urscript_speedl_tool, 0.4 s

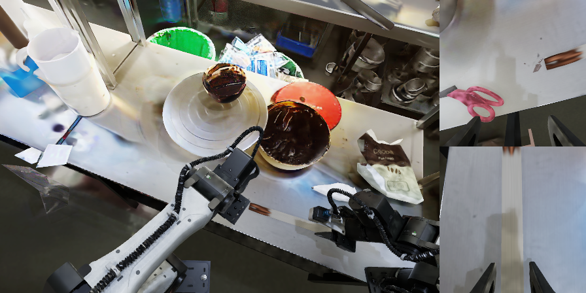R 297 728 123, -51 84 18, 31 -1 95, 36. L 24 650 181, 14 97 21, 80 1 -60, 71. Camera 745, 1 89 46, 100 -1 0

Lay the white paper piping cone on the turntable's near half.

speedl(in_tool([-0.055, -0.007, -0.095, -0.18, -0.11, 0.28]), a=5) # right
rq_move(158) # right
speedl(in_tool([0.125, 0.102, 0.031, 0.00, 0.19, 0.42]), a=5) # left
rq_move(64) # left
